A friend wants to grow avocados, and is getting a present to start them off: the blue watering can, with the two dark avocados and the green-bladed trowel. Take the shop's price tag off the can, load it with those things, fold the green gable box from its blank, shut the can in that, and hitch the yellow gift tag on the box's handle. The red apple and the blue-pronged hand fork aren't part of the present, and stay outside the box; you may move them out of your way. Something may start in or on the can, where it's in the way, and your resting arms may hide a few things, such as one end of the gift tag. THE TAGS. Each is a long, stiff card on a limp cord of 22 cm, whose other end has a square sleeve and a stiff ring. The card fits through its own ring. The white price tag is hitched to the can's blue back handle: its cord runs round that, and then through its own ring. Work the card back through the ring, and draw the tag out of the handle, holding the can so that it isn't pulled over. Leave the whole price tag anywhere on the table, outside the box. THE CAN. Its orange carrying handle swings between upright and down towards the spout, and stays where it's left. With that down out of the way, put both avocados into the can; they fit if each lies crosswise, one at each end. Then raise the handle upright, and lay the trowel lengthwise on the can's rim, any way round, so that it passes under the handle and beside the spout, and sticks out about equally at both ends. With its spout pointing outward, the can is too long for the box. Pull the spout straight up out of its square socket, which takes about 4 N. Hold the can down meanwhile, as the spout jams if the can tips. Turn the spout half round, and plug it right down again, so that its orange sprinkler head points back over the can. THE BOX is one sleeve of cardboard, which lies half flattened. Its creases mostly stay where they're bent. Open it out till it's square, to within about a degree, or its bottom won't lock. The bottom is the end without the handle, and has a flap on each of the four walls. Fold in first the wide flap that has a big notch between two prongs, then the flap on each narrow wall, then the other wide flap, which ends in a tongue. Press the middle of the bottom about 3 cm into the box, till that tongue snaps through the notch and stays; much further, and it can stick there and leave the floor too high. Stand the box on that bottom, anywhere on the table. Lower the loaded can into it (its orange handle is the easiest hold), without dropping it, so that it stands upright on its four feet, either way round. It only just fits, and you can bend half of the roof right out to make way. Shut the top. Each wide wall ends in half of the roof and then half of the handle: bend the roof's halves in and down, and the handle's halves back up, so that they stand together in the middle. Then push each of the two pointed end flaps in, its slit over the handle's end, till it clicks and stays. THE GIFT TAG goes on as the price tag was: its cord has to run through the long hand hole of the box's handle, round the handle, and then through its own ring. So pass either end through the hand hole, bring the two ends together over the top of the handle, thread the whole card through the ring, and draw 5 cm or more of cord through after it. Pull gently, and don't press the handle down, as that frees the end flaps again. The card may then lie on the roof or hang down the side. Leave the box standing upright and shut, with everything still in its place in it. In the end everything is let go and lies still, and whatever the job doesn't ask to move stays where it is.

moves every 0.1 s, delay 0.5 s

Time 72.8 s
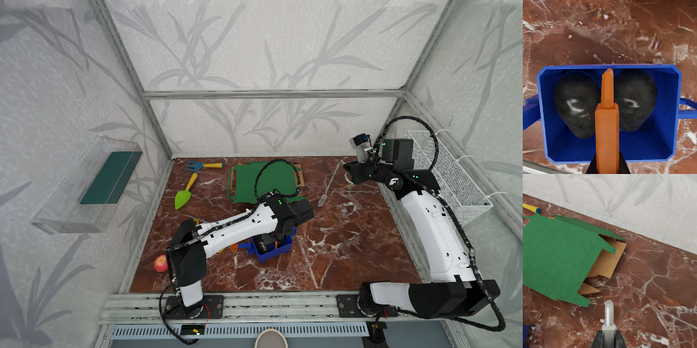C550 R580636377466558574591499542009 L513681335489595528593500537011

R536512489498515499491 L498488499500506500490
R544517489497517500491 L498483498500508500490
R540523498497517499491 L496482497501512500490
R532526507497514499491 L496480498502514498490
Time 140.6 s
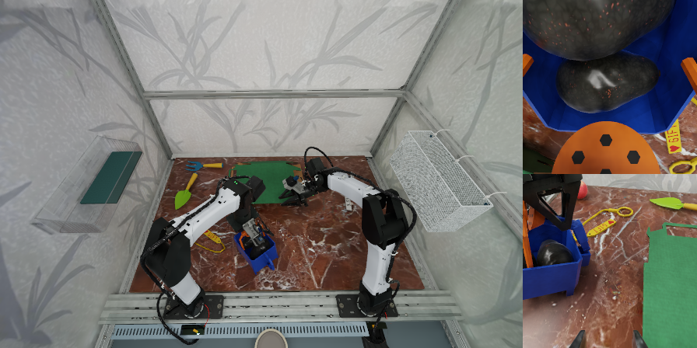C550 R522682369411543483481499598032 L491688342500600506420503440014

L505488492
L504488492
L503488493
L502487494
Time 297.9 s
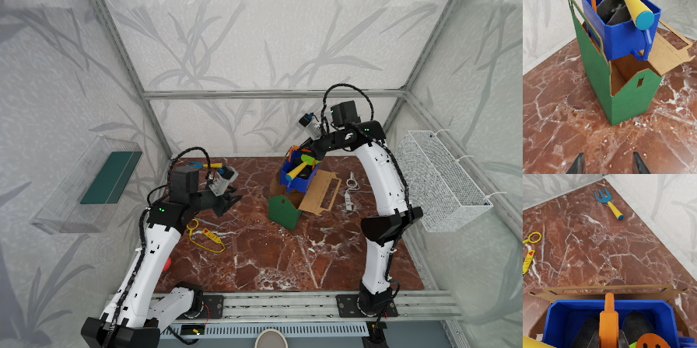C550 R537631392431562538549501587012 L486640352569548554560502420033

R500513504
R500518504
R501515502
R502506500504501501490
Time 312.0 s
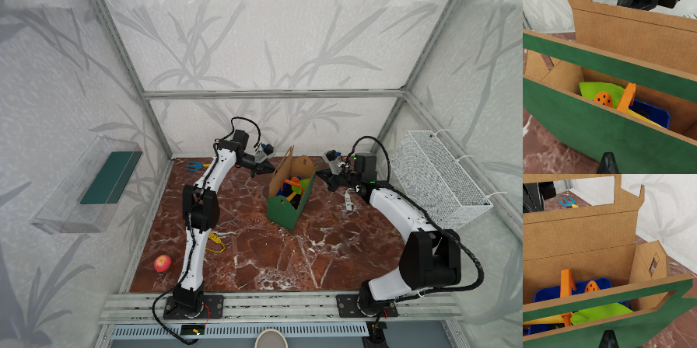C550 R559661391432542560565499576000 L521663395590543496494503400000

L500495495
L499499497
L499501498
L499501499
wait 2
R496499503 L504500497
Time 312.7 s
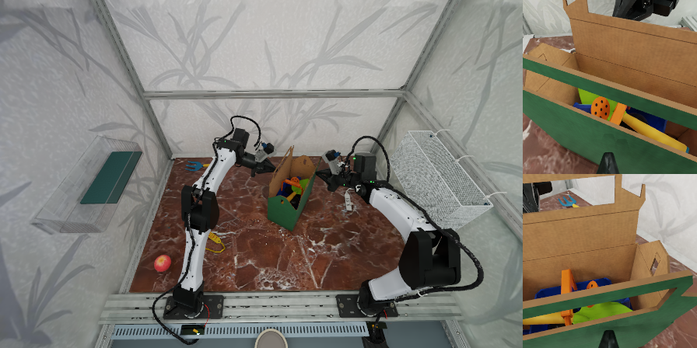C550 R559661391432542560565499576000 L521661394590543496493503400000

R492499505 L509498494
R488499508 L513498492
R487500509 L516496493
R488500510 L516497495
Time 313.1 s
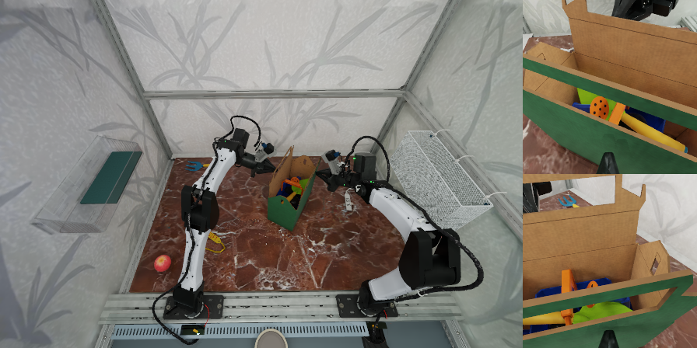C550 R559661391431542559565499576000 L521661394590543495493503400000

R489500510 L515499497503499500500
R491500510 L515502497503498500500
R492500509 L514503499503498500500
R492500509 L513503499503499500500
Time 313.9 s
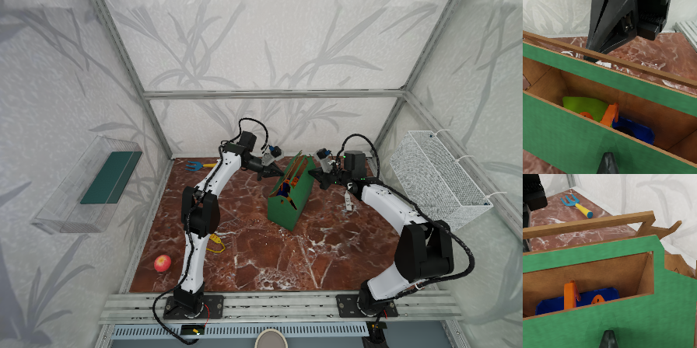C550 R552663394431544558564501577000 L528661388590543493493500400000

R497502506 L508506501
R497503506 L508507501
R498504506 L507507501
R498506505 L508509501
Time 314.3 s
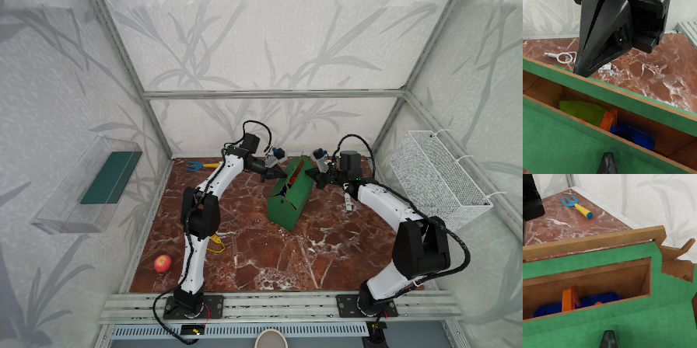C550 R549665396431544558564501576000 L531662387590543494494500400000

R498508505 L508510501
R498508504 L507509501
R499508503 L506507501
R501507502 L504505502
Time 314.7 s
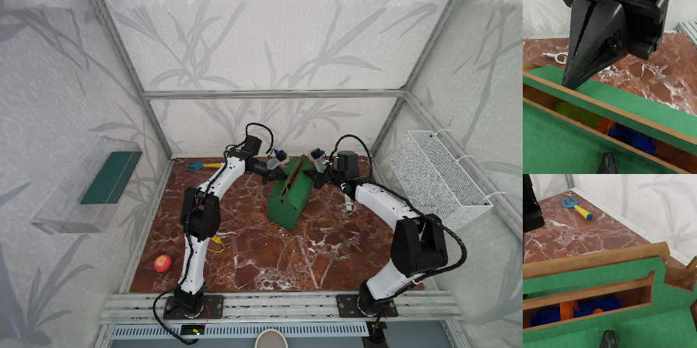C550 R548665397431543558564500577000 L532663387590543494494500400000

R501507501 L503504503
R502507501 L502503503
R502507501 L502503503
R502507501 L502503503
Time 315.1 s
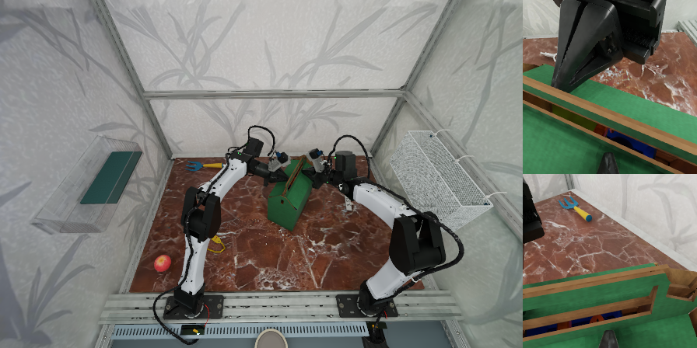C550 R546666398431542559564499577000 L534665386590543494493500400000

R502507501 L502503503
R502507501 L502503503
R502507501 L502503503
R502507501 L501503503
R502507500 L500502502
R502506500 L500502502
R502506499 L499502502
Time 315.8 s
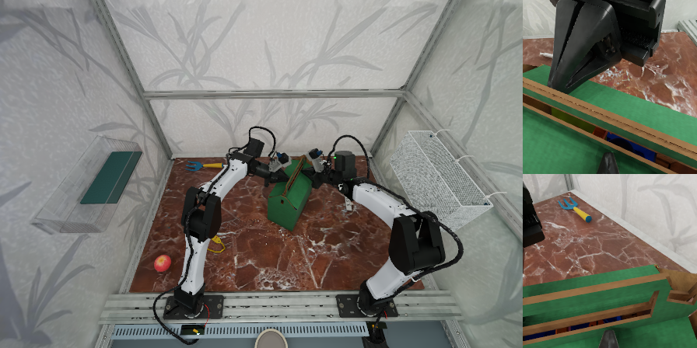C550 R546666398431542559564499576000 L534666386590543494493501400000

R502506499 L499502501
R501506499 L499502501
R501505499 L499502501
R501506498 L499502501
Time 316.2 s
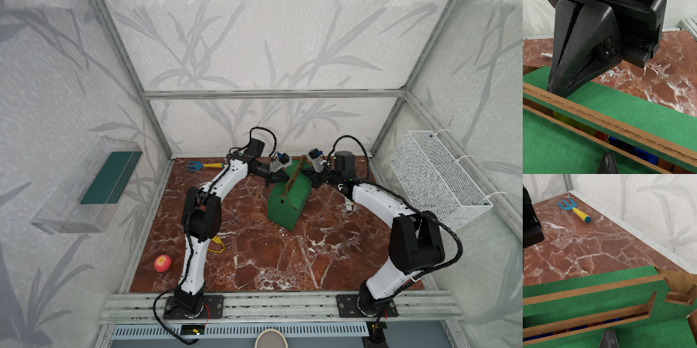C550 R546666398431541559565498576000 L535666386590543495494502400000

R501505498 L499502501
R501506498 L500502501
R501505498 L499502501
R501505498 L499502501
R501505498 L490493505
R501505498 L480484508
R501505498 L471475511
R501505498 L466471514
R501504498 L464476512
R501503499 L468486508495501500500
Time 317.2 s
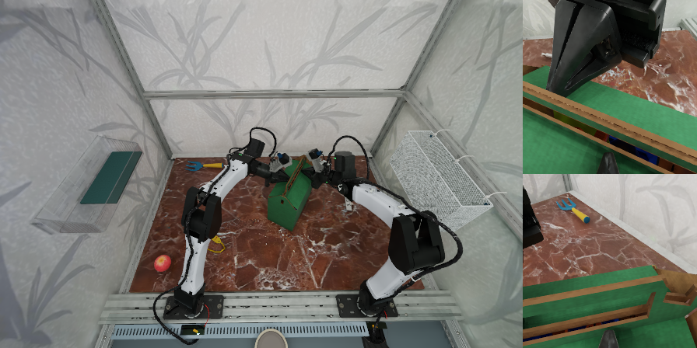C550 R546666399431541560565498576000 L535666386590543495494502400000

R500502499 L477498502491497501540
L484503498490493501540
R511497495 L492503496491488501540
R523492491 L495492497496484501536
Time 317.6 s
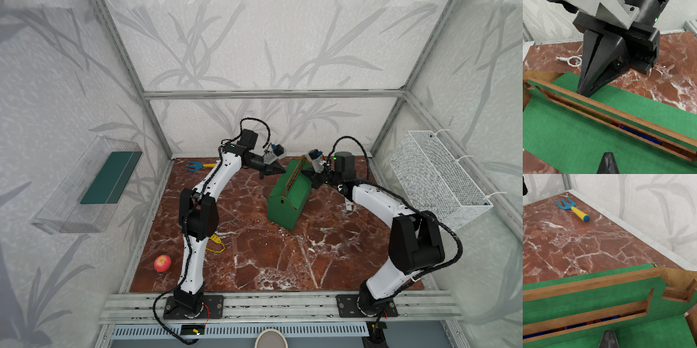C550 R546667398432542560565498576000 L527655390590544500496508400000

R532488487 L498480501501480501529
R538480484 L501476504503477501512
R535473481502497501500 L504479505502474501500
R531470480503495501500 L504485508500472502500
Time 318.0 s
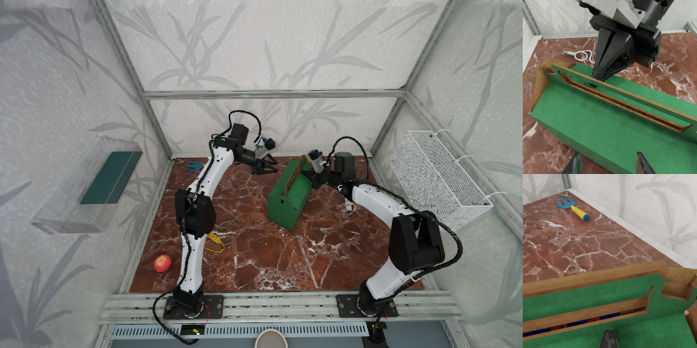C550 R547667398432542560565498576000 L521654391589546501500502400042

R530473485503492501500 L502487511500471502500
R530474491503490501500 L500487512500470502500
R524476506504486501500 L499487511500470502500
R517482518504483501500 L498486510501470502500
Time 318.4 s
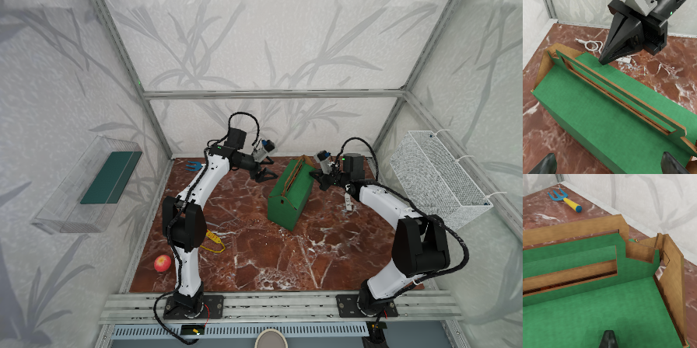C550 R556668397434545561568501573000 L519651387586549516519498402074

R509493523502481501500 L497485511501470502500
R506499520501481502500 L496486510501471502500
R505496515501482502500 L495487510501471502500
R505492513502484503500 L494488509501471502500
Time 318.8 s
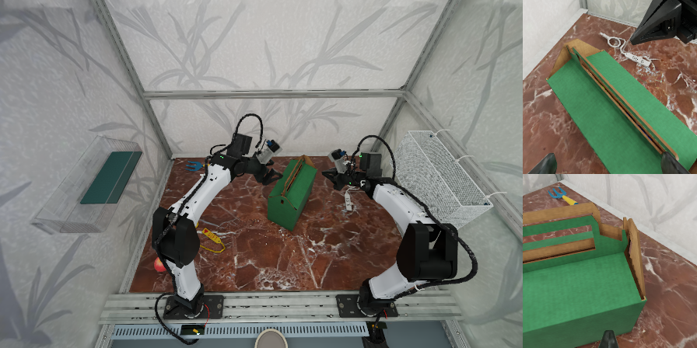C550 R568663395433545559567501574000 L520649385577554534542498409074

R504490511502485503500 L495488508500471503500
R503492509501486503500 L495487507500471503500
R490494510500488504500 L508487510499474503500
R477496510500489504500 L521493513499478503500
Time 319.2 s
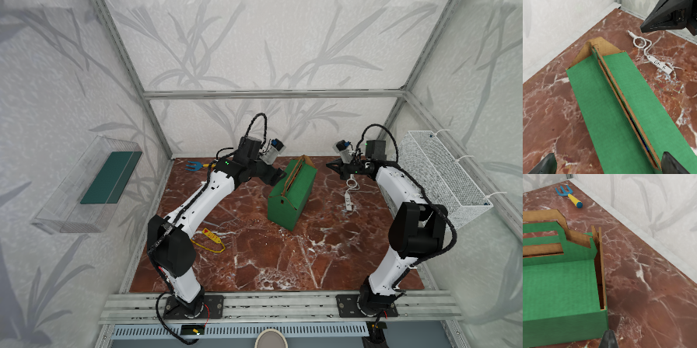C550 R573664405427546550556500583000 L522646383564558551563499423074

R465497508499492505500 L528505517497484504500
R454495508500493505500 L527520516495489505500
R451493509500496504500 L523523515494491505500
R468491509501498503500 L513515512496493504500
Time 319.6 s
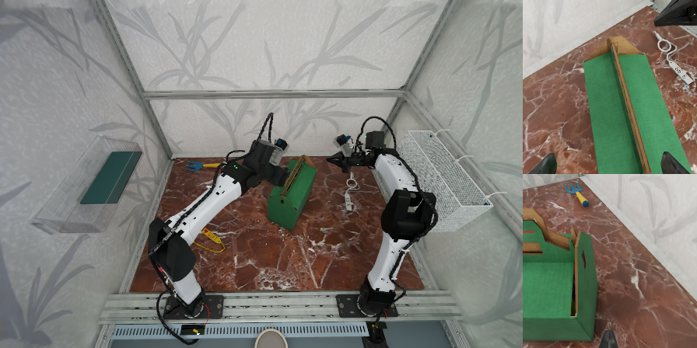C550 R574664413422545543547497588000 L523643382549560563579500439074

R487491508 L510515510496495504492
R500491507502502502500 L506520508495496505492
R506491505502502502500 L505527509493497506484
R505491504 L504534508492498506484
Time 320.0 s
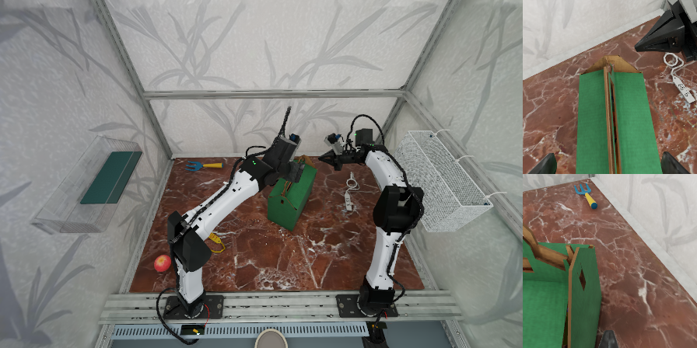C550 R564666416418545536540499592000 L533642383540562568586501448074

R505493502 L502537506491498507489
R505493501 L502535505491498506500
R505494501 L502530506493499504485
R505494500 L502525506495499503492
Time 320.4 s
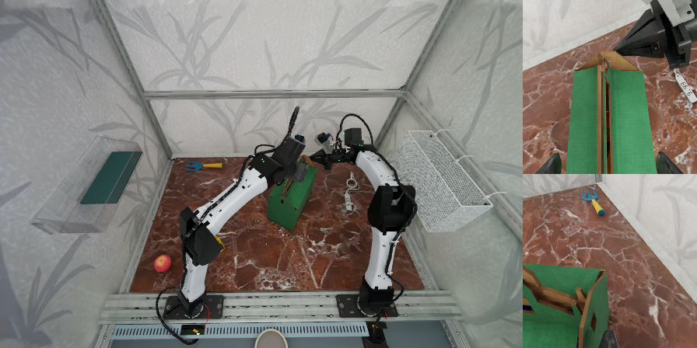C550 R556666417417544535539500592000 L536645385536566566587501451064

R505494500 L502522507497499502492
R505494500 L501524507
R505494500 L501527507
R505494500 L503523508
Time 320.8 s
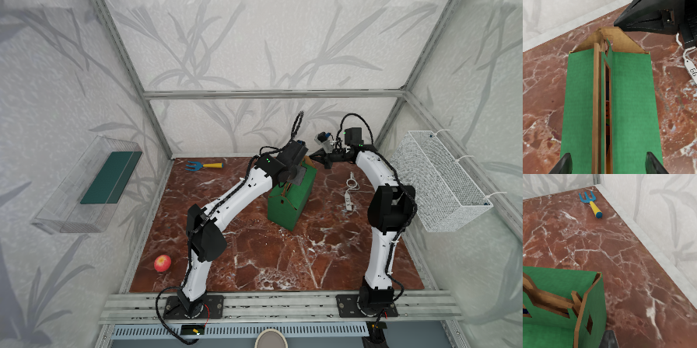C550 R556666418417543535539500592000 L537653385532573561588502452048

R505494500 L504516509501499499492
R503494500 L504510510502499498492
R503494499 L503509510502499498484
R503494499 L503506509502499497484
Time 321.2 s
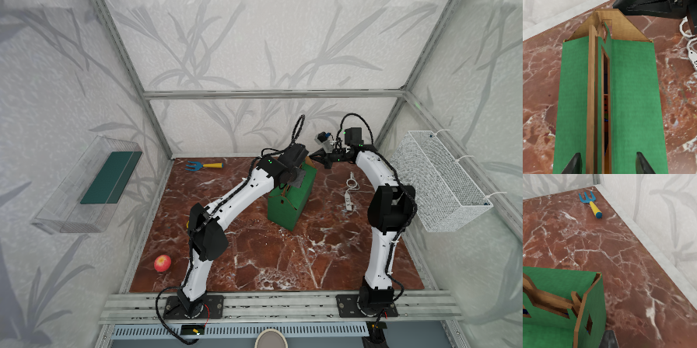C550 R556666418417543536539499592000 L537658384530575558587502452038

R503494499 L503504508502499497486
R503494499 L503504508502499498494
R503494499 L503503508503499498500
R502494499 L502504509503499498500
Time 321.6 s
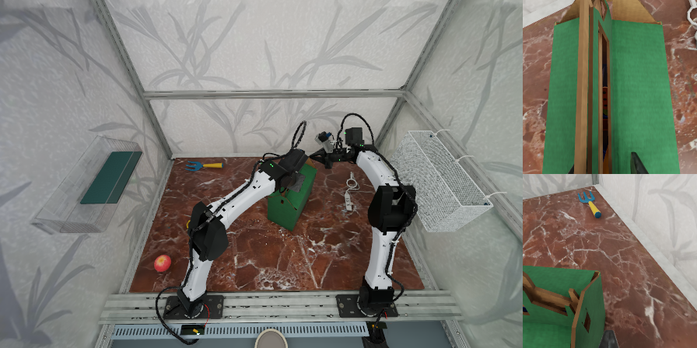C550 R557666418417543536540499592000 L537664384529577557587503452025

R500494499 L502505509502499498500
R499494498 L502504509502499498500
R498494498 L502504509502499498500
R498494498 L502505508502499498500
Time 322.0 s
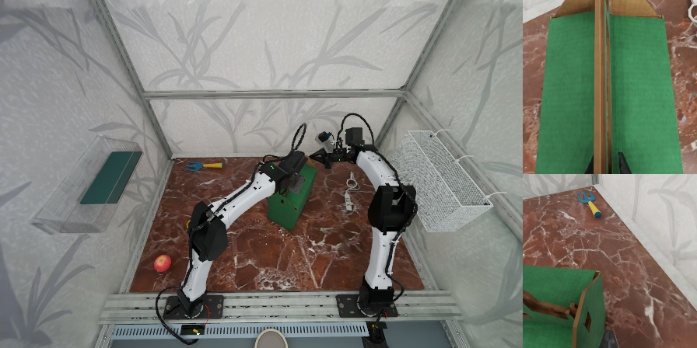C550 R558666418417543536540499592000 L537666384529577557587503451013

R498494498 L502503509502499498494
R498494498 L502500509503499498494
R498494498 L502498509503499498492
R498494498 L502498508503499498494
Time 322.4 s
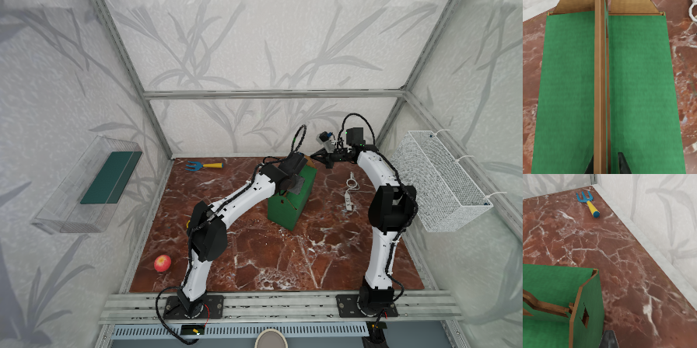C550 R558666418418543537540499592000 L537667384529577557587502451013

R498494499 L502498508502499498500
R498494499 L502497509502499498500
R499495499 L502497509502499498500
R499497499 L502497508503499498496
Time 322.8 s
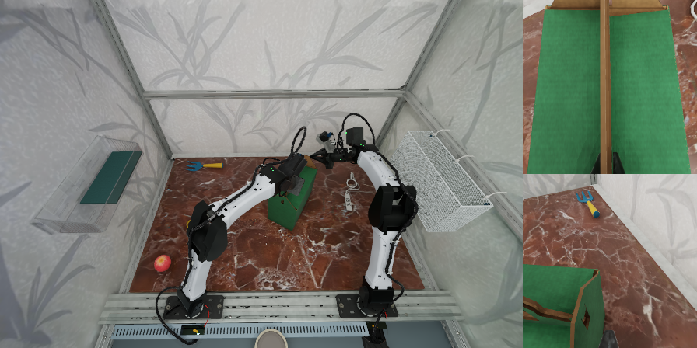C550 R558666418418543537540499592000 L537669384529577557587503452005

R499498499 L503497508502499498496
R499498499 L502497508502499498496
R499498499 L502497509502499498496
R499498499 L502497509502499498496
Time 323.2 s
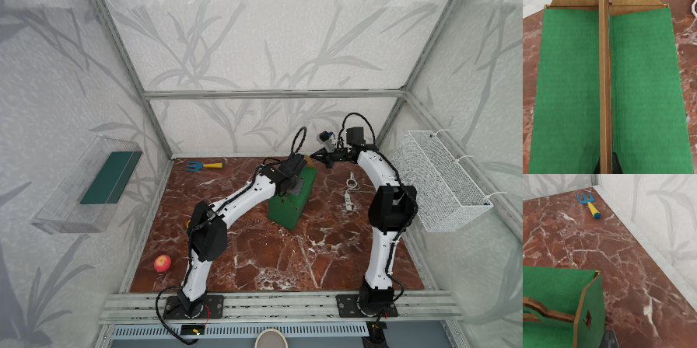C550 R558665418417543536540500592000 L537669384529577557587503451004

R499497499 L502497508502499498496
R499498499 L503497508502499498496
R499498499 L503497508502499498497
R499498500 L502497509502499498496
R499498500 L502497509502499498496
R499498500 L502497509502499498496
R499498499 L503497508502499498496
R499498499 L503497508503499498497
R499498500 L503497507502499498496
R499498500 L503497508502499498496
R500498500 L502496506502499498496
R500498500 L502495504502499498496
R500498500 L501494502502499498496
R500498500 L500493501502499498497
R500498500 L499493502502499498497
L499493502502498498497
L499493502502499498497
L499493502502499498497
L499493502502499498497
L500493502502499498497
L500493502502499498497
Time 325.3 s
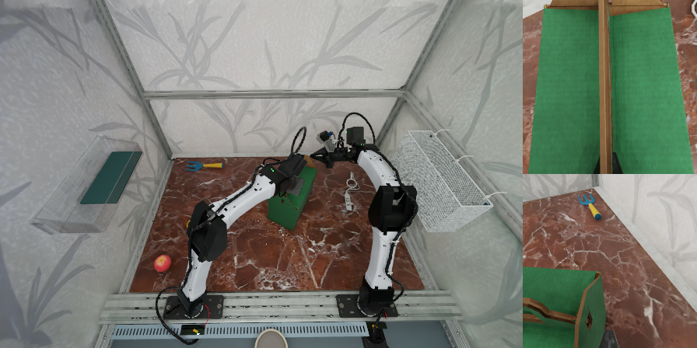C550 R558665418417542536540500592000 L537669384529577557587503451004

L500493502502499498497
L500493502502499498497
L500493502502499498497
L500493502502499498497
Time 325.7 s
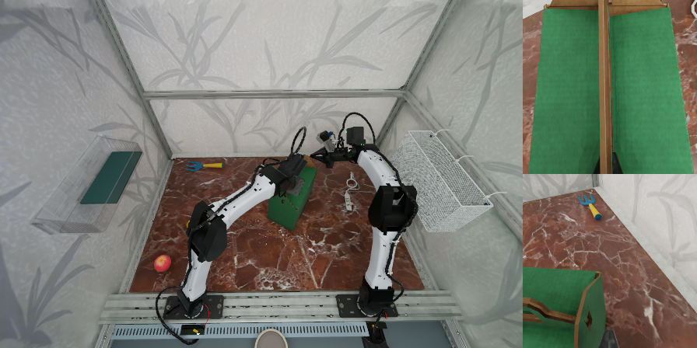C550 R558664418417542536540500592000 L537669384529577557587503451004

L500493503502499498497
L500494503
L500494503
L500494503
L500494503
L500494503
L501492502
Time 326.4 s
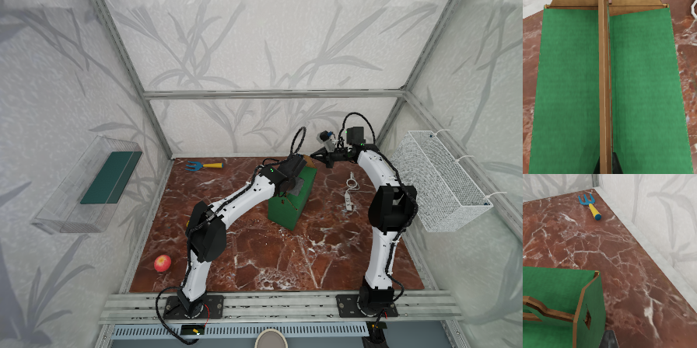C550 R558664418417542536540500592000 L536669384529577557588502452004

L501490501
L500489501
L500487501
L500487501
L500488501
L500488501
L500488501
L500489501
L500489501
L501489501
L501489501
L500489502
L501489502
L501489502
L501489502
L501489502
L501489502
L501491502
L501494502
L501495502
L501496502
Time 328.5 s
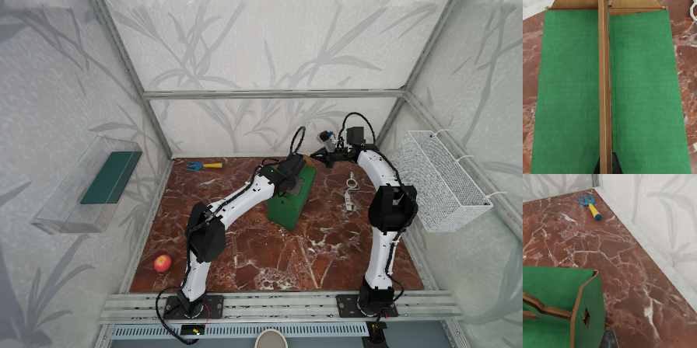C550 R558664418417542536540500592000 L536668384530576557588502452004

L501496502
L501495502
L501496502
L501496502
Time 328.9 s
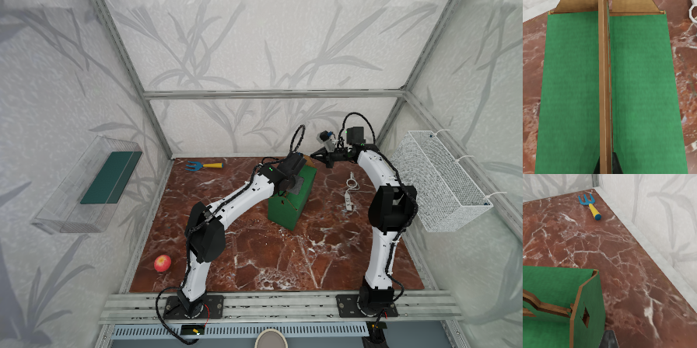C550 R558664418417542536540500592000 L536667384530576557588502452004

L501496502
L501496502
L501496502
L501496502
L501498501502500499514
L500501500502500499509
L500501500501500500506
L498508497
L497518496497500504500
L497522496496500504500
L497524496496500504500
L497526495496500504500
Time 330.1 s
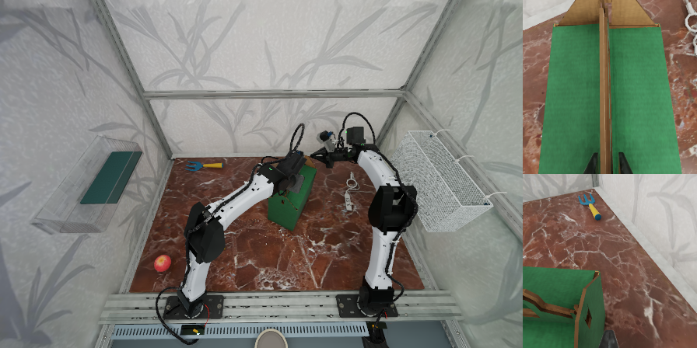C550 R558664418417542536540500592000 L537663385532573560588501452013

L496527494495500505500
L496524494495500505500
L497521494496501505500
L497521494496501505500
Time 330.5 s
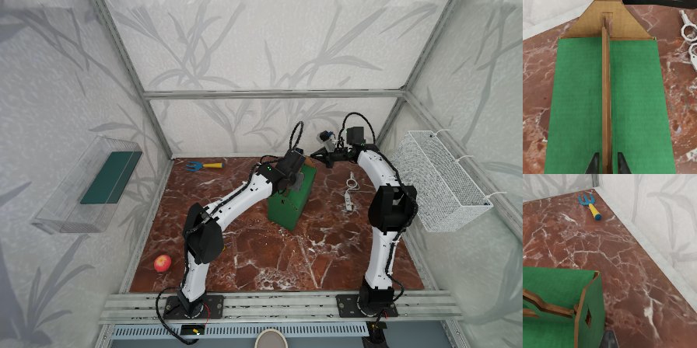C550 R558664418417542536540500592000 L537661385533572562588500453012

L497521494496501505500
L497521494495501505500
L497521494495501505500
L497520494496501504500
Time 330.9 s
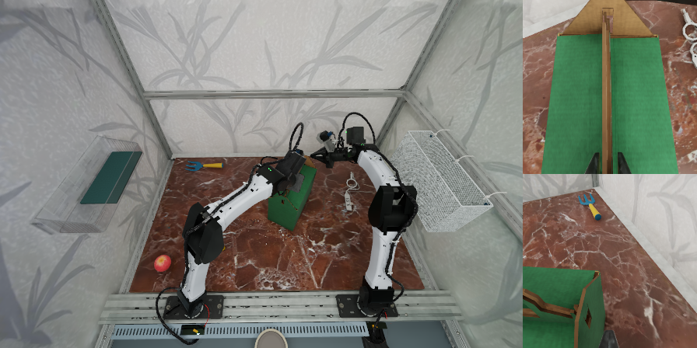C550 R558664418417542536539500592000 L537663385532572562588501453012

L497520494496501504500
L497520494496501504500
L498516495496501504500
L498514495496501503500
L498514495497501503500
L498514495497501503500
L498514495497501503500
L498514495496501504500
L498514495496501504500
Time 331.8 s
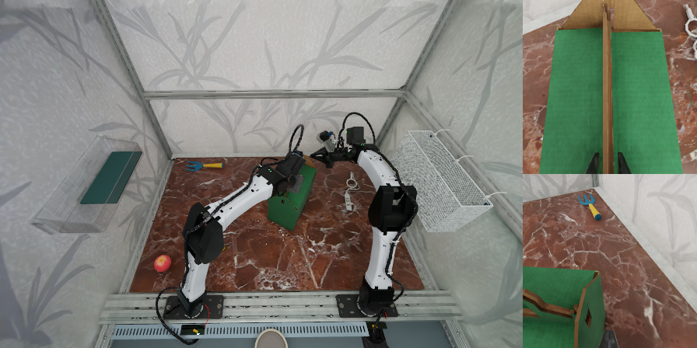C550 R558664418417542536539500592000 L537665385532573561588501453012

L498513495497501503500
L498513495497501503500
L498513495497501503500
L498511496497501503500
L499510496497501503500
L499510496497501503500
L499509496497501503500
L499510496497501503500
L499509496497501503500
L499510496497501503500
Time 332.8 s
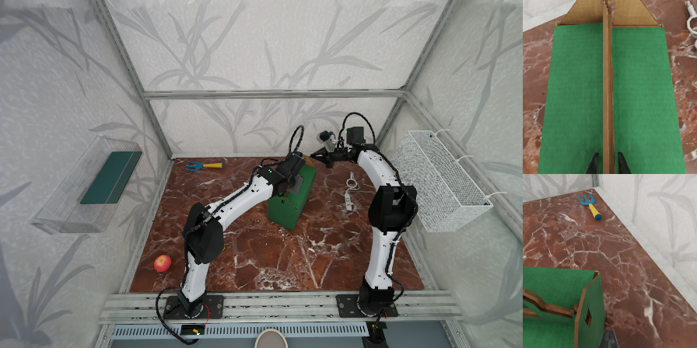C550 R558664418417542536539500592000 L536666385531573561588501453012

L499510497497501502500
L499509497497501503500
L499510496497501503500
L499509496497501503500
L499509496497501503500
L499511496497501503500
L499512496497501502500
L499514496497501503500
L499515497497501503500
L500512497498501502500
L500512497
L500511498
L500509498
L499508499
L499508499
L500508499
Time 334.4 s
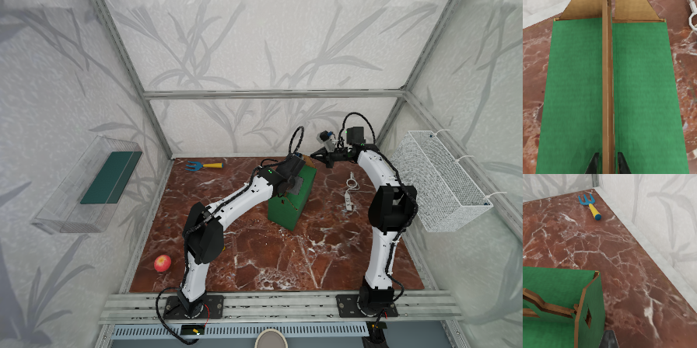C550 R558664418417542536539500592000 L536667384531574560588501453012

L500508499
L499508499
L499508499
L499508499
L499508499
L499508499
L499508499
L499508499
L500507498
L500506499
L499506498
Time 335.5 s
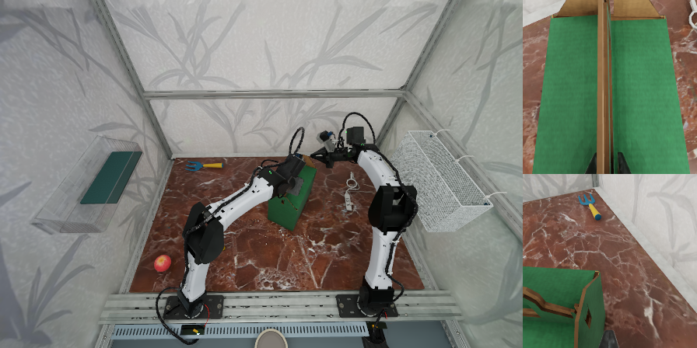C550 R558664418417542536539500592000 L536668384531574560588502453012

L499506499
L500506498
L500505499
L499505499
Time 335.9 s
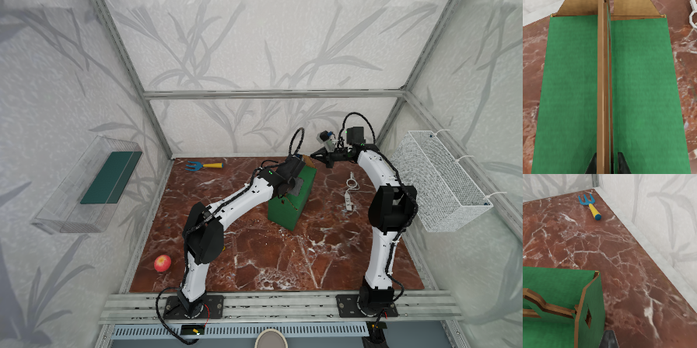C550 R558664418417542536539500592000 L536668384531574560588502453012

L500505499
L500505499
L500505499
L500505499
L500505499495500503506
L501504500491500505506
L502503502489500506500
L502504501488500507500
L498510497486500508500
L495512497486500508500
L494513497487499507500
L493513497488499507500
L494512497489499506500
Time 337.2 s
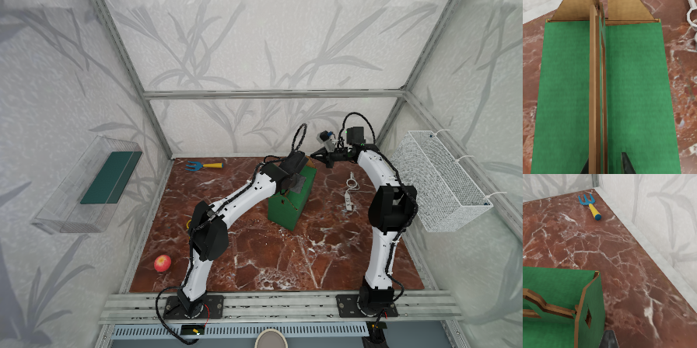C550 R558664418417542536539500592000 L538666385530577557588502452017

L494511498490499504500
L493514497491498504500
L493516497492498504500
L495518498493498504500
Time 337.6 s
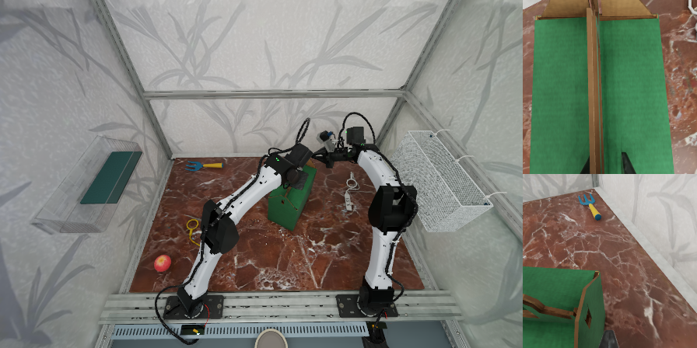C550 R558664418417542536539500592000 L539666386526583549587502451017

L496519499494498503500
L497520500494498503500
L496520500494498503500
L497520500494498503500
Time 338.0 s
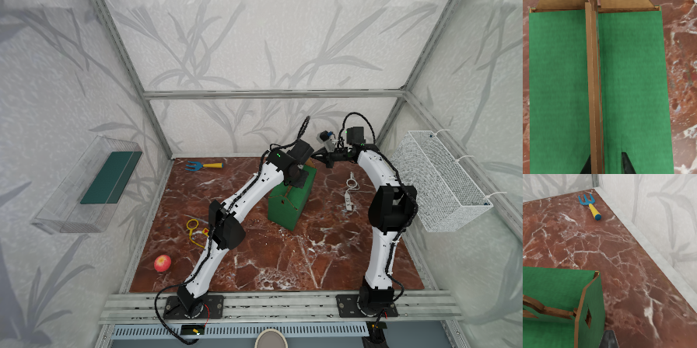C550 R558664418417542536539500592000 L539666386525586544587501450017

L497520501495498503500
L497519501495498503500
L497518501495498503500
L497517501495498503500
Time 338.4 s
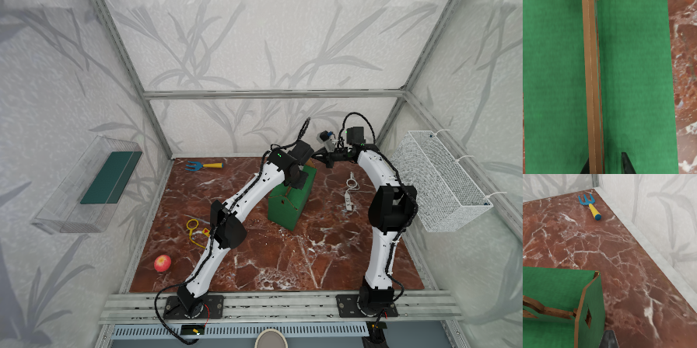C550 R558664418417542536539500592000 L539668385523588542587501450017

L497517501495498503500
L497517501496498503500
L497517501496498502500
L497517501496498502500
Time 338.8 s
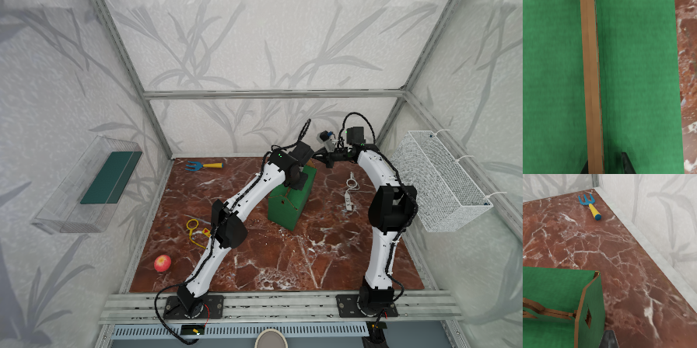C550 R558664418417542536539500592000 L539670385522589541587501450017

L497516501496498502500
L497514501496498502500
L497513501496498502500
L497513500496498502500
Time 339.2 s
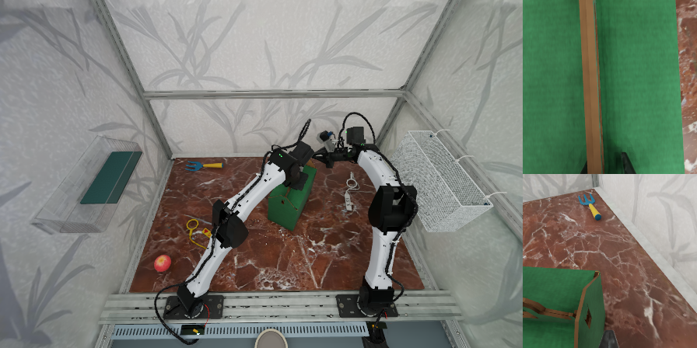C550 R558664418417542536539500592000 L539670385522589540587501450017

L497513501496498502500
L497513501496498502500
L497513501496498502500
L497513501496498502500
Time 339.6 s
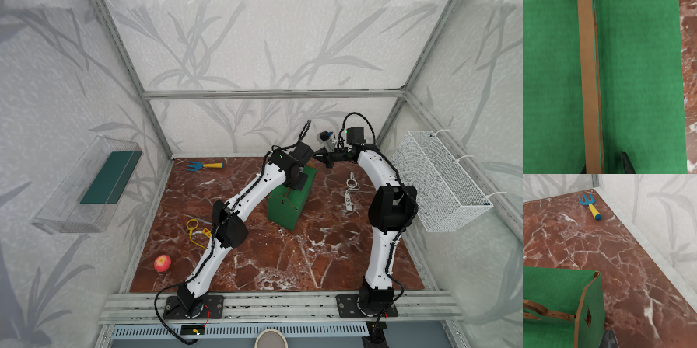C550 R558664418417542536539500592000 L539671385521589540587502450017

L497513501496498502500
L497513501497498502500
L497513501497498502500
L497513500497498502500
L497513501497498502500
L497512501497498502500
